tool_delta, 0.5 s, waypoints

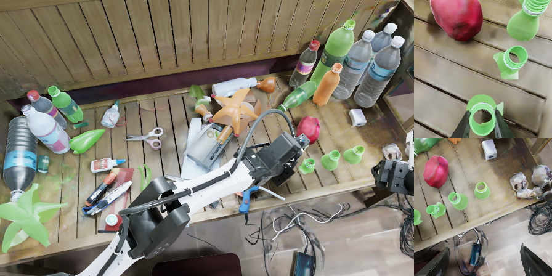R 447 618 253, 10 83 55, 98 0 -18, 79. L 227 757 338, 53 76 37, 57 1 -82, 26. Camera 797, 0 87 49, 100 0 0

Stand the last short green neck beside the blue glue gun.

R500500500500500500501 L503509504498501501495
